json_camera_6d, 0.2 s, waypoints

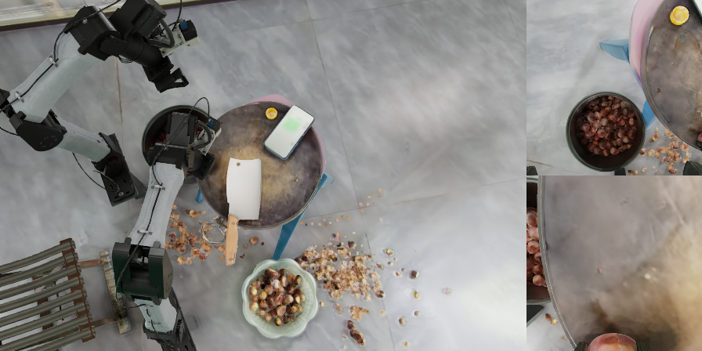R -161 -39 1127, 17 0 99, 86 49 -15, 29. L -206 -256 1001, 43 7 90, 43 86 -28, 92. Camera 1468, 0 -28 -96
{"right": {"position": [-0.161, -0.039, 1.127], "rotation": [0.488, -0.869, -0.082, 0.857, 0.494, -0.146], "gripper": 0.029}, "left": {"position": [-0.206, -0.256, 1.001], "rotation": [0.794, -0.504, -0.340, 0.428, 0.860, -0.277], "gripper": 0.092}}

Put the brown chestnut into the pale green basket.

{"right": {"position": [-0.151, -0.038, 1.095], "rotation": [0.497, -0.864, -0.084, 0.850, 0.504, -0.152], "gripper": 0.000}, "left": {"position": [-0.206, -0.256, 1.001], "rotation": [0.794, -0.504, -0.340, 0.428, 0.861, -0.277], "gripper": 0.092}}
